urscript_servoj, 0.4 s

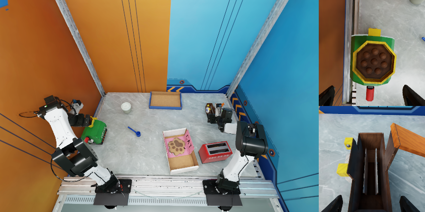R joints -11 108 49 22 -10 -8, 472 -364 54, 82 3 -58, 4 -100 0, 77. L joints 41 93 96 -77 14 36, 284 499 229, 36 0 -93, 5 -100 2, 93. Camera -123 40 882, 64 1 -77, 1 -100 0
servoj([-0.1918, 1.8858, 0.8635, 0.3912, -0.1808, -0.1345]) # right
rq_move(45) # right
servoj([0.7150, 1.6281, 1.6802, -1.3445, 0.2364, 0.6242]) # left
rq_move(1) # left

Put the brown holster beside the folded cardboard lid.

servoj([-0.1918, 1.8858, 0.8639, 0.3919, -0.1790, -0.1324]) # right
servoj([0.7165, 1.6064, 1.6723, -1.2950, 0.3037, 0.6968]) # left
